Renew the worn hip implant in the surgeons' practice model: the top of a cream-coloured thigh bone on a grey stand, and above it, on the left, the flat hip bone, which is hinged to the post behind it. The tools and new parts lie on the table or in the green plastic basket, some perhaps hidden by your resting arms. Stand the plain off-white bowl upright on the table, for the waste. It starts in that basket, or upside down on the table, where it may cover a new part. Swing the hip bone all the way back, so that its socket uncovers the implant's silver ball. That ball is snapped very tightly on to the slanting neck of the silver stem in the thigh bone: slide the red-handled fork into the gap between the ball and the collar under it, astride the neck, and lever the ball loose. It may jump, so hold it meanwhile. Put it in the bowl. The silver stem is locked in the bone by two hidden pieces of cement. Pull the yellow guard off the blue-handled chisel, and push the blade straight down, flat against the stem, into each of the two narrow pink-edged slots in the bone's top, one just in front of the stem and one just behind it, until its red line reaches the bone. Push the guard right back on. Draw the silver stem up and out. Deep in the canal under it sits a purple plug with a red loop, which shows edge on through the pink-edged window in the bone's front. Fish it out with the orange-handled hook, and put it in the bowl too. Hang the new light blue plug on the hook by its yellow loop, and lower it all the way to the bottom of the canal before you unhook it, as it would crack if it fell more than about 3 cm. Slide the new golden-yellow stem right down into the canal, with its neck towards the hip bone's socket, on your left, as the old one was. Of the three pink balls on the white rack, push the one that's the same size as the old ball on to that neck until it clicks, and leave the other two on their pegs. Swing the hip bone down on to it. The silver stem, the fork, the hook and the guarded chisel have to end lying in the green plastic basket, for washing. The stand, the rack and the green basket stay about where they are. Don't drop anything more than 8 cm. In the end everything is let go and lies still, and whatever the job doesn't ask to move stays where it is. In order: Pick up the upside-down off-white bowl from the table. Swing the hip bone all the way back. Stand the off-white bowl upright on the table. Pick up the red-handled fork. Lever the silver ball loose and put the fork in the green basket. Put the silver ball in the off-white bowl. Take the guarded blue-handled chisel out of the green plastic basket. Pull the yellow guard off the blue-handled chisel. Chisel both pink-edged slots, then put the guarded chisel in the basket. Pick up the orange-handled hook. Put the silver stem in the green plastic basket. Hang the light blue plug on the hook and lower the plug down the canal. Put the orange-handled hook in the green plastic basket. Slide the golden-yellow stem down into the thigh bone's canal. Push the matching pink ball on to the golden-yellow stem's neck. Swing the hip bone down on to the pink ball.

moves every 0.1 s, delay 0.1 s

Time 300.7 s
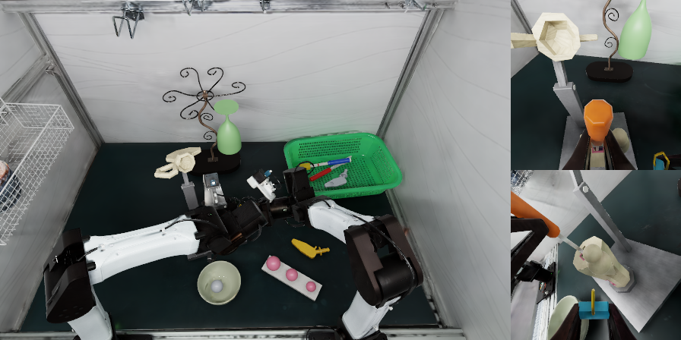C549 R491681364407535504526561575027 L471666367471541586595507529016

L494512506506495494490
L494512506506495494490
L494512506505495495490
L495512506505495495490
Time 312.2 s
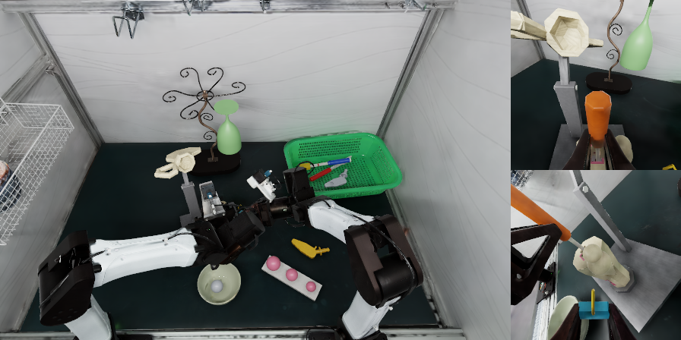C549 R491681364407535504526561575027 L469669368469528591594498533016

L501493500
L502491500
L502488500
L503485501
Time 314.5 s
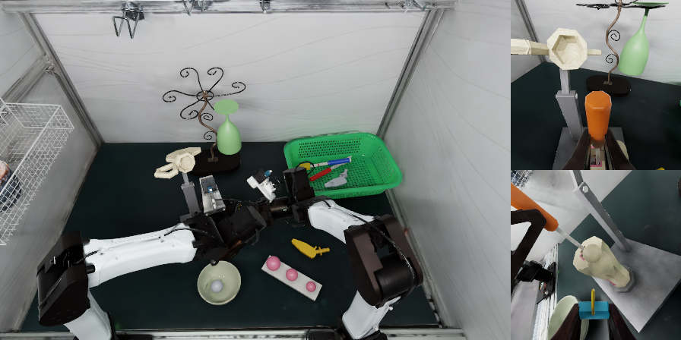C549 R491681364407535504526561575027 L470664368469528591595499532016

L498490500
L498490500
L498491499
L499492499
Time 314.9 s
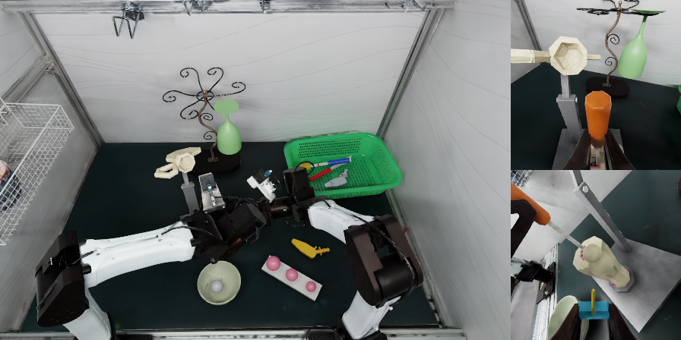C549 R491681364407535504526561575027 L470661369469528591595497532016

L499494499
L498496500
L498499500
L498500500
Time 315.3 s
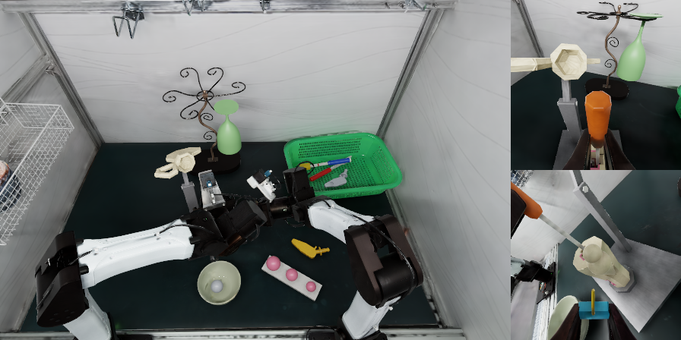C549 R491681364407535504526561575027 L470659369469528591595498532016

hold
hold
hold
hold
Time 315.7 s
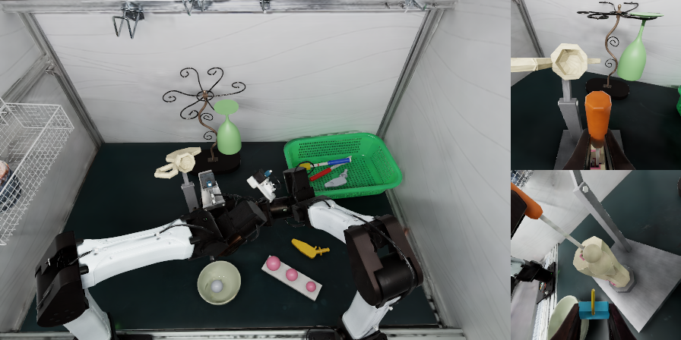C549 R491681364407535504526561575027 L470659369469528591595499532016

hold
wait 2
L499498499
L499496498499500501490
L499491498
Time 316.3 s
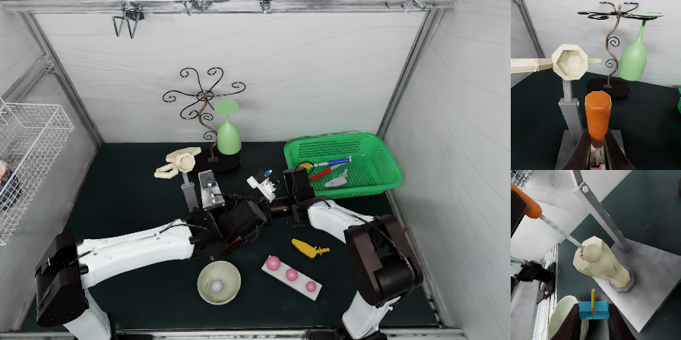C549 R491681364407535504526561575027 L470659368469528591595499533016

L498486498
L498483498
L498483497499500502490
L497482497
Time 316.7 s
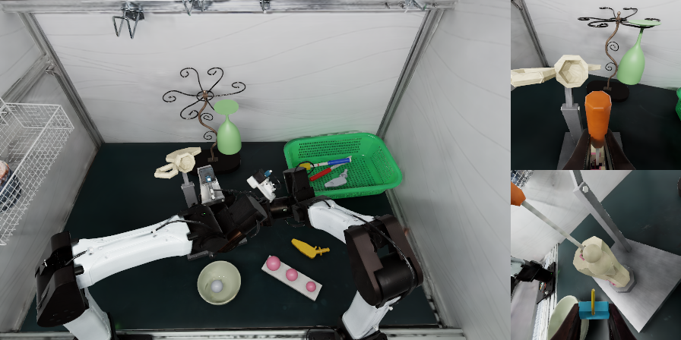C549 R491681364407535504526561575027 L470654368469528591594500533016

L498480497
L498481497
L499481497
L499482497499500503490
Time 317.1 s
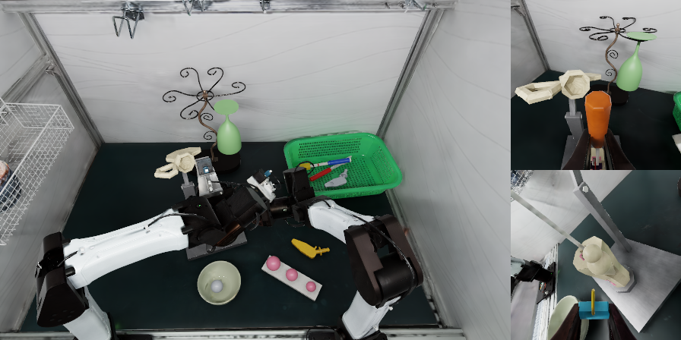C549 R491681364407535504526561575027 L469647368469528591594499533016

L500483497499500503490
L501492497498500504490
L502497498498500504490
L504501498497501505490
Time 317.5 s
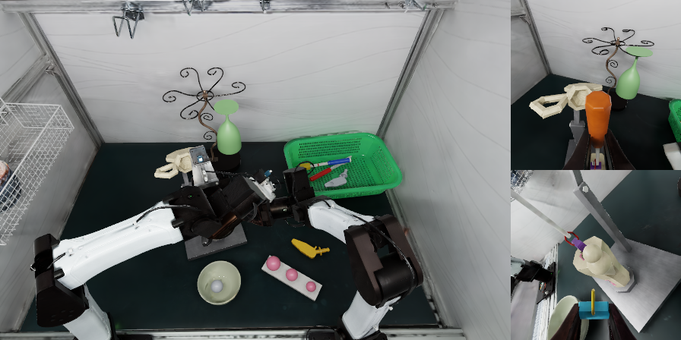C549 R491681364407535504526561575027 L468638368468527591594498534016

L506502499497501505490
L507501499498501504490
L508502500498501503490
L509503500
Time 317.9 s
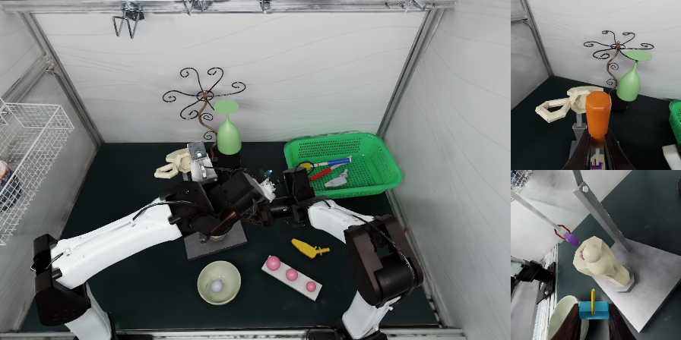C549 R491681364407535504526561575027 L468634368468527591594499533016

L510503501499501502490
L510505501
L509508501
L508509501
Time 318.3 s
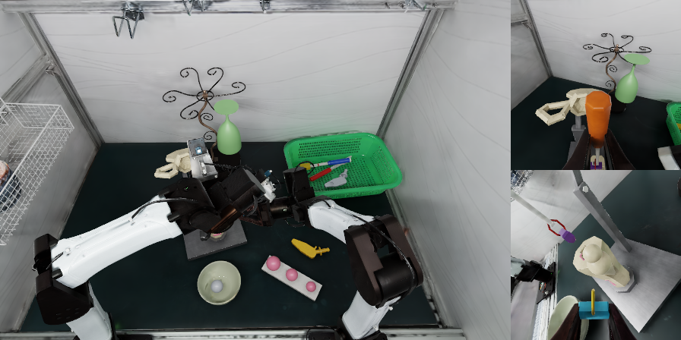C549 R491681364407535504526561575027 L468632368468527591594498533016

L508510501
L508510501
L508510501
L507509501
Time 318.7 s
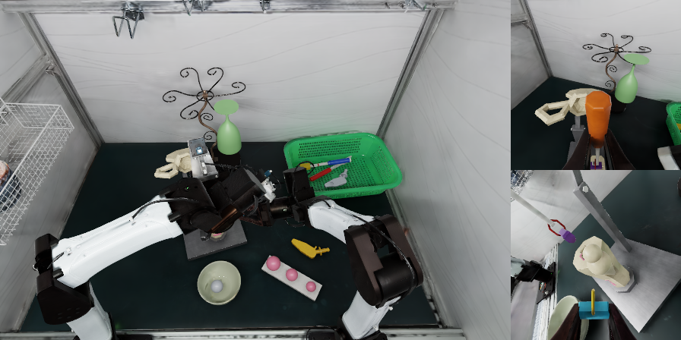C549 R491681364407535504526561575027 L469633368468527591594499533016

L505506500
L502502500
hold
hold
